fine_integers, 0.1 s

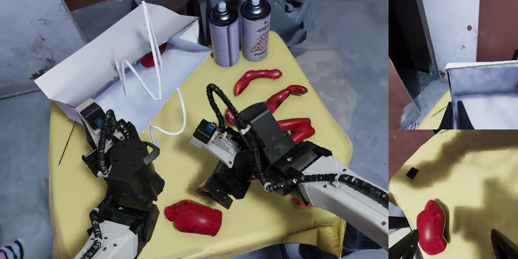R 286 -2 116, 29 67 -68, 78 -58 -25, 89. L 390 198 239, 85 52 -6, 51 -86 -9, 6. Camera 9 -10 861, 45 3 -89, -19 -97 -12
28603,-196,11641,-22605,-9906,-7790,8943,38961,19750,23874,-19650,-4517,-18107,597

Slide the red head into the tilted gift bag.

25820,-203,11008,-21739,-11373,-9224,8914,38654,20242,20790,-20137,-5360,-18402,42
